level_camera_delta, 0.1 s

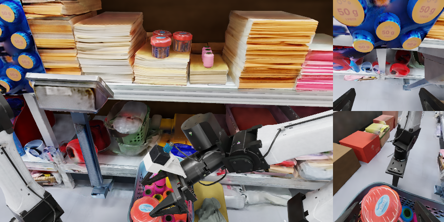R -42 403 278, -85 45 -28, -31 -1 95, 81. L -556 265 550, 8 56 83, 100 -6 -6, 94. Camera 305, -1 53 85, 100 2 0

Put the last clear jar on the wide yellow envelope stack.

R505506492499497499501 L500500500500500500501
